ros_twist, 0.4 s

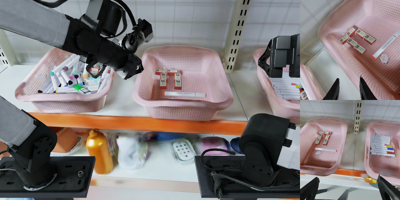R 108 -271 234, 84 3 -54, 3 -100 -1, 92. L 290 35 124, 64 -44 -63, -71 -65 -26, 30. Camera -246 -16 425, 78 2 -62, 1 -100 -2

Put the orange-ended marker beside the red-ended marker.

right_twist: {linear: {x: 0.000, y: 0.000, z: 0.000}, angular: {x: 0.00, y: 0.00, z: 0.00}}
right_gripper: {position: 0.092}
left_twist: {linear: {x: 0.032, y: 0.166, z: 0.001}, angular: {x: -0.38, y: 0.13, z: 1.05}}
left_gripper: {position: 0.031}
